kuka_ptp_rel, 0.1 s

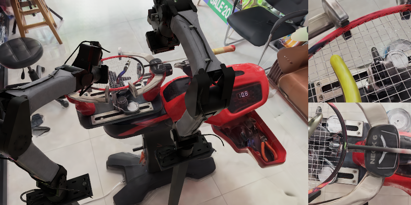R joints -2 72 89 -78 -4 -2, 276 -226 1205, 47 6 -88, 3 -100 -6, 28. L joints -41 85 60 -17 -14 -11, 348 -14 1101, 71 -29 -64, -39 -92 -2, 28. Camera -367 23 1752, 59 -22 -77, -35 -94 0

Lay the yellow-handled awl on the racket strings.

R: PTP_REL {A1 0.06, A2 0.00, A3 0.08, A4 -0.12, A5 0.09, A6 0.01}
R: GRIP(27.4)
L: PTP_REL {A1 -0.15, A2 -0.02, A3 -0.09, A4 0.10, A5 -0.25, A6 -0.12}
L: GRIP(17.0)
